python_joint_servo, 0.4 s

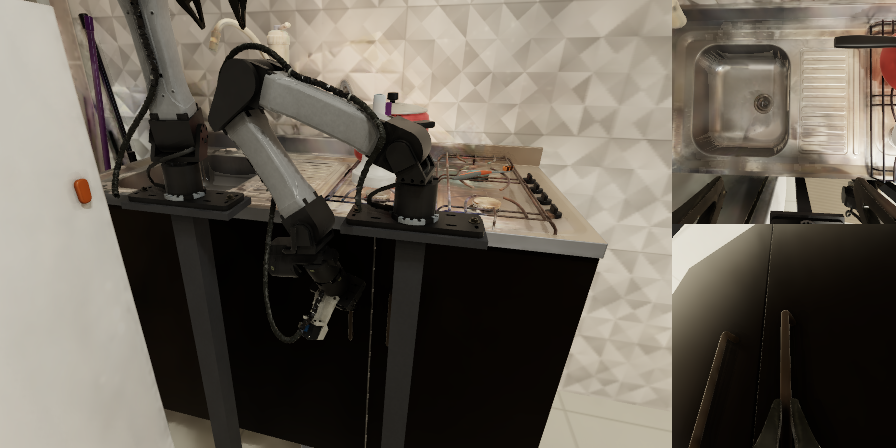R joints 82 161 35 25 31 -69, 103 -81 230, 48 -23 -85, 43 90 0, 8. L joints 13 77 99 -85 5 11, 270 250 782, 47 3 -88, 2 -100 -2, 93. Camera -536 -221 703, 89 24 -40, 26 -97 0
right.servo_j([1.425, 2.805, 0.605, 0.439, 0.536, -1.212])
right.gripper.move(0.008)
left.servo_j([0.233, 1.338, 1.720, -1.477, 0.086, 0.196])
left.gripper.move(0.093)

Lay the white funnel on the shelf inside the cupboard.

right.servo_j([1.733, 2.783, 0.681, 0.077, 0.404, -0.743])
right.gripper.move(0.002)
left.servo_j([0.044, 1.333, 1.662, -1.439, 0.097, 0.218])
